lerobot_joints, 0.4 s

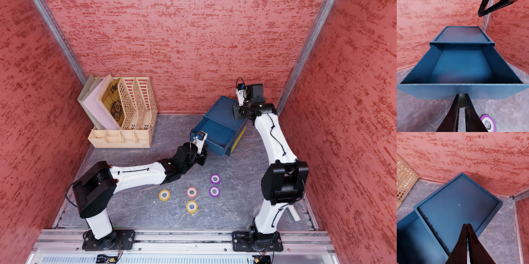R joints 3 103 103 -43 -7 -7, 500 -248 288, 73 17 -66, 25 -97 3, 0. L joints -54 104 65 17 -20 -8, 356 -89 193, 79 -50 -36, -53 -85 1, 8. Camera -124 -67 881, 64 1 -77, 1 -100 0
{"right_j1.pos": 3.4, "right_j2.pos": 102.7, "right_j3.pos": 103.2, "right_j4.pos": -42.5, "right_j5.pos": -7.5, "right_j6.pos": -7.3, "right_grip.pos": 0, "left_j1.pos": -54.3, "left_j2.pos": 104.2, "left_j3.pos": 65.4, "left_j4.pos": 16.6, "left_j5.pos": -20.3, "left_j6.pos": -8.3, "left_grip.pos": 9}

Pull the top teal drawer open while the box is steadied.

{"right_j1.pos": 3.1, "right_j2.pos": 101.7, "right_j3.pos": 101.9, "right_j4.pos": -42.3, "right_j5.pos": -8.0, "right_j6.pos": -7.1, "right_grip.pos": 0, "left_j1.pos": -54.4, "left_j2.pos": 103.7, "left_j3.pos": 65.0, "left_j4.pos": 15.8, "left_j5.pos": -20.7, "left_j6.pos": -7.6, "left_grip.pos": 0}
